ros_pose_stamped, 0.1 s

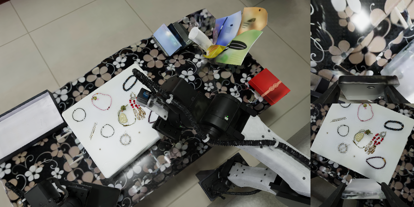R 284 -95 271, 42 28 -86, 52 -86 -3, 56. L 233 245 97, 15 -8 -99, 70 -70 16, 65. Camera 162 6 837, 28 -19 -94, -55 -83 1
right_pose: {position: {x: 0.2836, y: -0.0948, z: 0.2706}, orientation: {x: -0.930, y: -0.256, z: -0.250, w: 0.083}}
right_gripper: {position: 0.0558}
left_pose: {position: {x: 0.2332, y: 0.2454, z: 0.0967}, orientation: {x: 0.920, y: 0.383, z: 0.054, w: 0.065}}
left_gripper: {position: 0.0654}

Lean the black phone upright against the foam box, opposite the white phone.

right_pose: {position: {x: 0.2931, y: -0.0707, z: 0.2828}, orientation: {x: -0.907, y: -0.334, z: -0.233, w: 0.107}}
right_gripper: {position: 0.0146}
left_pose: {position: {x: 0.2213, y: 0.2385, z: 0.1161}, orientation: {x: 0.933, y: 0.343, z: 0.096, w: 0.041}}
left_gripper: {position: 0.0248}
